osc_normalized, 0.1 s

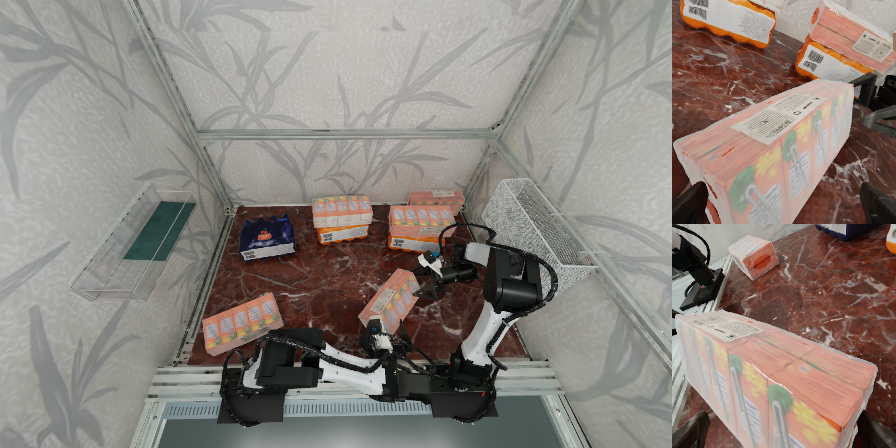R 270 -209 107, -5 93 -37, 94 -8 -33, 93. L 125 -89 121, 93 -15 -32, -1 -91 41, 93. Camera -116 57 901, 64 0 -77, -1 -100 -1

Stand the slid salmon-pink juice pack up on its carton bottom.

[-0.027, -0.024, 0.002, -0.011, 0.014, 0.007, -1.00, -0.021, -0.018, -0.006, -0.014, 0.007, -0.012, -1.00]
